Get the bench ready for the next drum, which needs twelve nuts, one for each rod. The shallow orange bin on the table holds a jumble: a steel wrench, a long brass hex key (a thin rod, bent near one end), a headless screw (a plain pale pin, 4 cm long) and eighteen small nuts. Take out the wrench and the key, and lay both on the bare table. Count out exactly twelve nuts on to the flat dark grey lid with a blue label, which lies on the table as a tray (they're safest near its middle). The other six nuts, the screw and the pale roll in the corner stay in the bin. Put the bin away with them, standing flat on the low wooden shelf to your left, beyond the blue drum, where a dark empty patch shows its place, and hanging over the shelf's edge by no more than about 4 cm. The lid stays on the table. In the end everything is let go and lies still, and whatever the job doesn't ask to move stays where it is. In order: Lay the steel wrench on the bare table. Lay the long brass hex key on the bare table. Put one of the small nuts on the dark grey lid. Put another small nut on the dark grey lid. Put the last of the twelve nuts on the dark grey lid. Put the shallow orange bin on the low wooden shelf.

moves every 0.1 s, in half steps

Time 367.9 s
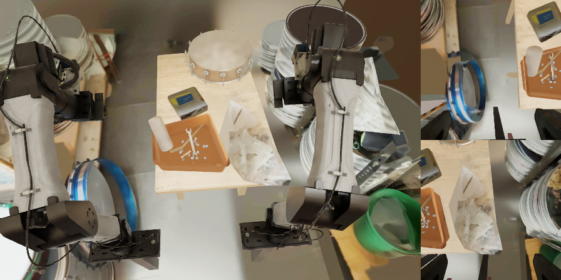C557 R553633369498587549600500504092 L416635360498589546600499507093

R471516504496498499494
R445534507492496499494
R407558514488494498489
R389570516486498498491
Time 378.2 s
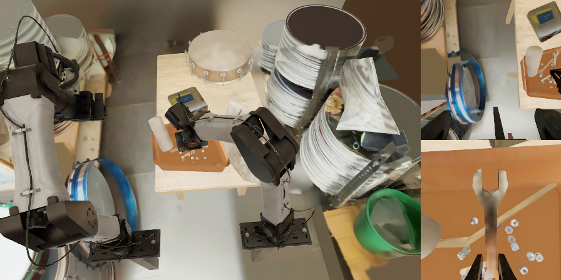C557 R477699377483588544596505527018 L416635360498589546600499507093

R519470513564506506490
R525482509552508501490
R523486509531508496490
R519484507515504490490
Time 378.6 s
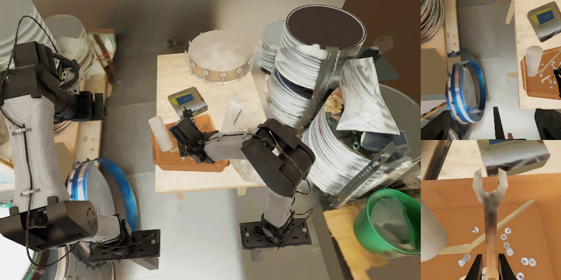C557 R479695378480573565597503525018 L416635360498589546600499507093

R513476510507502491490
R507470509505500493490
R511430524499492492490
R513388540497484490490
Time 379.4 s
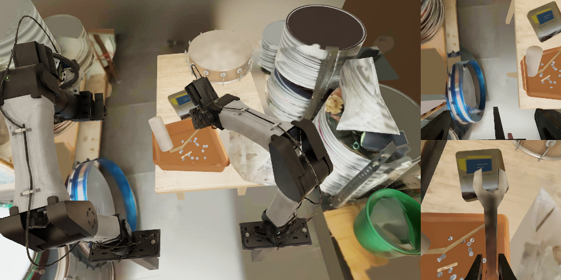C557 R493673391486579559595493532018 L416635360498589546600499507093

R560492615486460486490
R562514613484458486490
R562514615484458486490
R563508617485458488490
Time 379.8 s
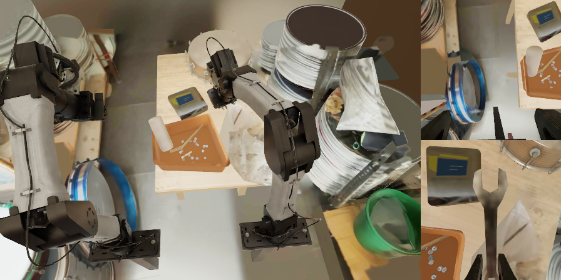C557 R508673408487586548589489544018 L416635360498589546600499507093

R563506621489460491490
R567512622489460491490
R566538615489462491490
R564562613489462491490
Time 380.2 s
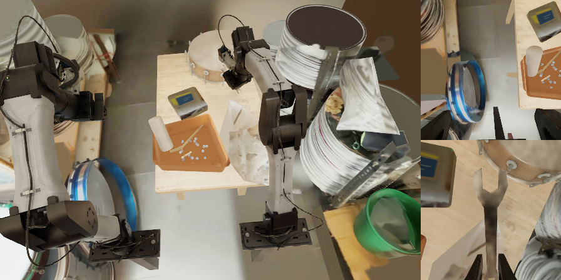C557 R521674426487591540581487557018 L416635360498589546600499507093

R554598594489466492490
R546622581493470495490
R533628555492476497490
R526622546494480497490
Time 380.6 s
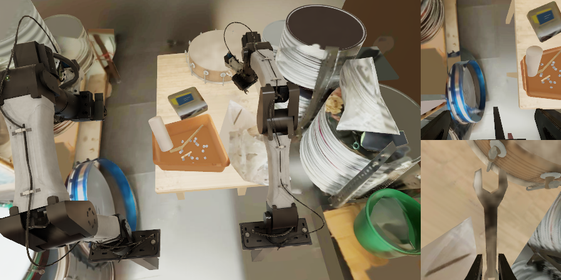C557 R528691437488594533574486566018 L416635360498589546600499507093

R517594537496484499490
R514574530498486502490
R513554526499490504490
R511542524499492504490
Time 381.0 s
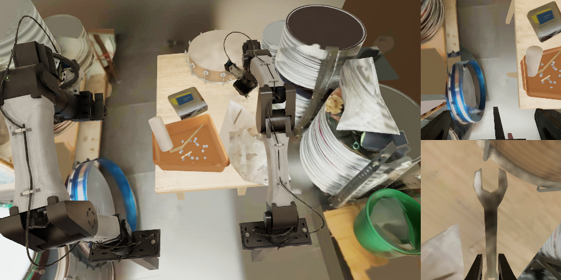C557 R530700440489595531571486569018 L416635360498589546600499507093

R508534519499494506490
R504530515499496506490
R505528511499496506521
R505528511499496506521
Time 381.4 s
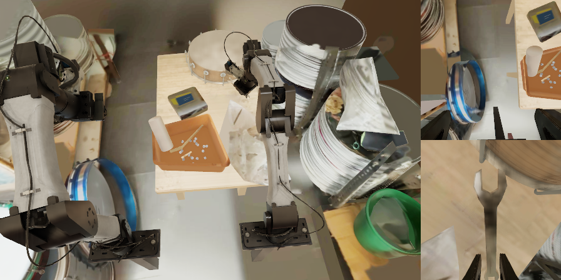C557 R530701441488594532570485570021 L416635360498589546600499507093

R505528509497496506517
R505530505495496505500
R505530507497498506500
R505530507497498506500
R505530505495498505500
R505530505495498505500
R505530505495498505500
R505530505495498505500
R505530505495498505500
R505530505495498505500
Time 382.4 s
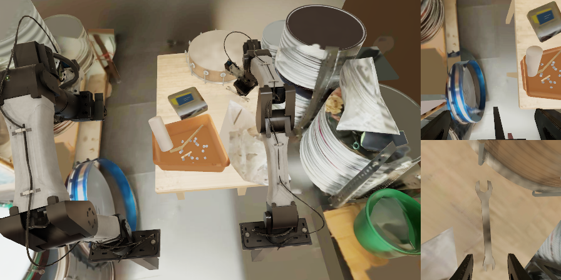C557 R530701442488594532570485570038 L416635360498589546600499507093

R505530505495498505500
R506530503495498505500
R502522500
R500510500
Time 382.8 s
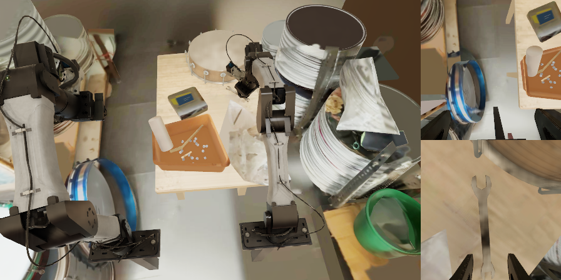C557 R531704442486594530570488570038 L416635360498589546600499507093

hold
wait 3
R496466499504506503500
R494434497508514503500
R491382495513528508500
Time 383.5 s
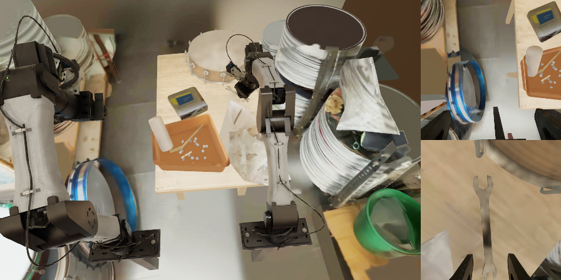C557 R531705442486594530570489570038 L416635360498589546600499507093

R487330492521540511500
R471300476519552513500
R449298455512558516500
R418348431500568516500
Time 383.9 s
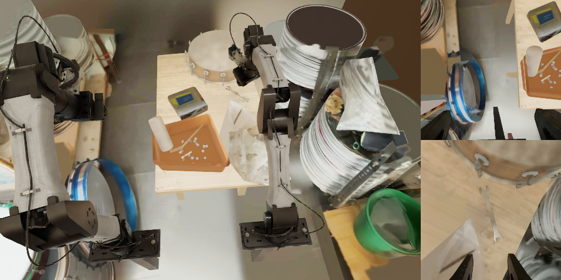C557 R527681436488593534585492551038 L416635360498589546600499507093

R400392414492576517500
R392430397486582512500
R395452389485584510500
R400468384489584509500
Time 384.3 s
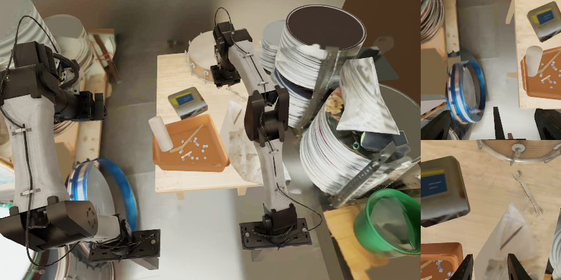C557 R509673422491596528596501526038 L416635360498589546600499507093

R406474383493586509500
R409474381497586510500
R408470383501586510500
R412488384499592510500
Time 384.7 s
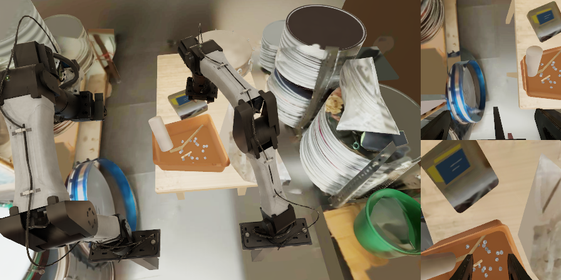C557 R487672401497597522599506487038 L416635360498589546600499507093

R416506388499596510500
R439554411499590508500
R462592433501582508500
R491604462501568504500
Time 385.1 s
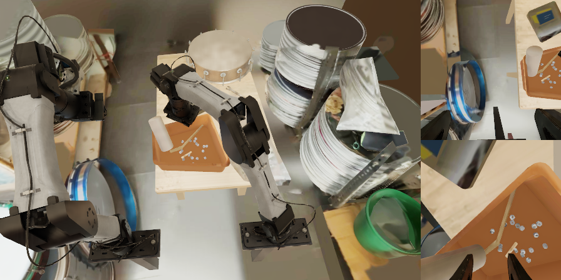C557 R474685387500598519587509452038 L416635360498589546600499507093

R511596477502556502500
R515566492504540501500
R518554488503528496500
R515538492503520494500
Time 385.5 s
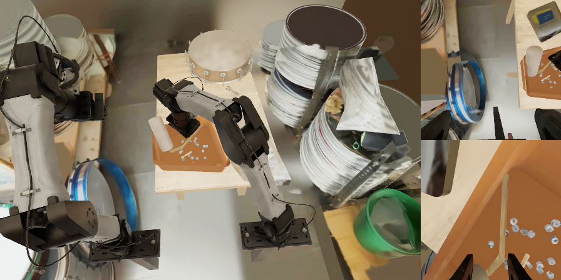C557 R474696386500598519576512437038 L416635360498589546600499507093

R515534490503516494500
R515526492503510492500
R515522490501508490500
R515516492501506492500
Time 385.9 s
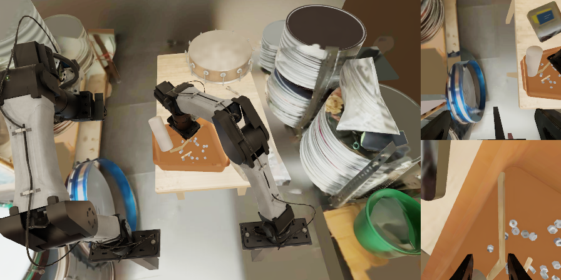C557 R474698386499598519574513434038 L416635360498589546600499507093

R513514492501504492500
R513514492501504490500
R513516492501504490500
R513514494501504490500
R513514494501504490500
R513514494503504490500
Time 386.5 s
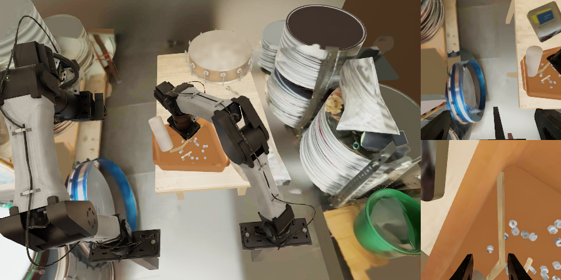C557 R474699386500598519573513433038 L416635360498589546600499507093

R513512494503504492500
R513512494503504492500
R513512492503502492500
R515512492501502490500
R515512492501502490500
